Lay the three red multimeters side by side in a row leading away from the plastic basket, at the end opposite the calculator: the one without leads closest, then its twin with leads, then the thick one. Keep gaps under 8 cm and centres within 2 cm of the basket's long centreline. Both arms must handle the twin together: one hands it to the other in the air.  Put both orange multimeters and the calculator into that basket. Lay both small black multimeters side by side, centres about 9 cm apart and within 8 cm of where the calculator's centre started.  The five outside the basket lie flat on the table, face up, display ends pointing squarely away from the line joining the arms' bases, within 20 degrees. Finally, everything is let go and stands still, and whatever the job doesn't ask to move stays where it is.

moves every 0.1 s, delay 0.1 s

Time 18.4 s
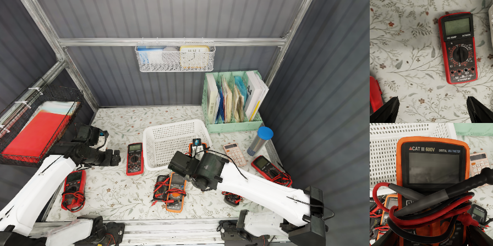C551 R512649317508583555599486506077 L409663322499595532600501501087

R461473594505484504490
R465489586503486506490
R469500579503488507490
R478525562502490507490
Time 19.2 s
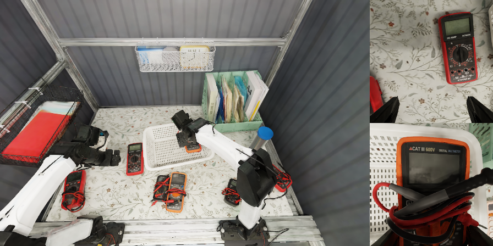C551 R508671353506590544597483520077 L409663322499595532600501501087

R492534519506499507490
R488517519508499508490
R486508518509499508490
R488504515508499507490
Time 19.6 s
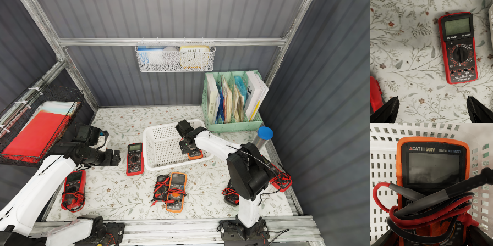C551 R509685353507591541596483521077 L409663322499595532600501501087

R491505510506500506490
R493508505502499504490
R495512500500499503490
R494507502500499504490
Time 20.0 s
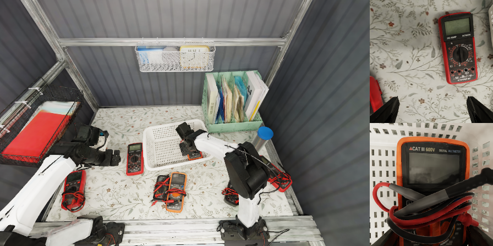C551 R509689353507592540596483522077 L409663322499595532600501501087

R494504503501500504490
R494503503501500504490
R494503503501499504490
R494503503501499504490
R494503503501499504490
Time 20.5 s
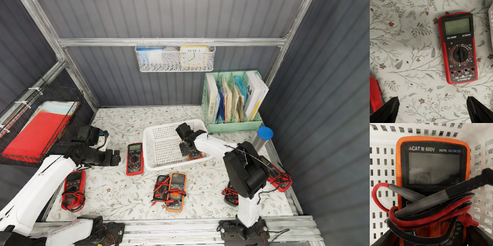C551 R509689353507591540596483522077 L409663322499595532600501501087

R494503502501499503490
R495502502
R496501501
R496501501
